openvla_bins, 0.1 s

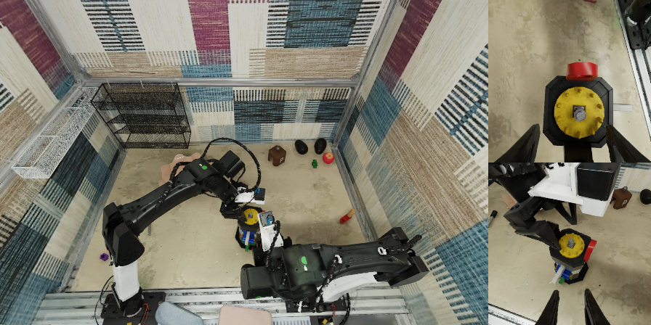R 54 211 649, -24 -24 94, 96 -21 19, 25. L 4 161 772, 53 60 60, -18 77 -61, 65. Camera 893, -1 -64 -77

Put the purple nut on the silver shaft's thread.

128 128 128 128 128 128 71 128 128 128 128 128 128 176
